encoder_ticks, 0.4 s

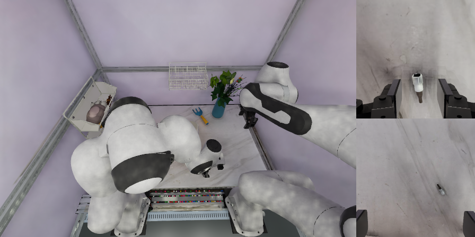R joints 1 -40 -1 -153 -1 113 46, 335 -308 319, 1 0 -100, -100 1 -1, 85. L joints -82 15 12 -148 -9 162 -19, 163 -106 36, 0 0 -100, -100 -5 0, 33. Camera -117 53 893, 63 -1 -77, -1 -100 0
2057,1590,2036,309,2036,3335,2571,85,1112,2218,2186,368,1941,3891,1828,33

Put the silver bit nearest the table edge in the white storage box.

2057,1590,2036,309,2036,3335,2571,85,1134,2252,2162,386,1915,3906,1860,34
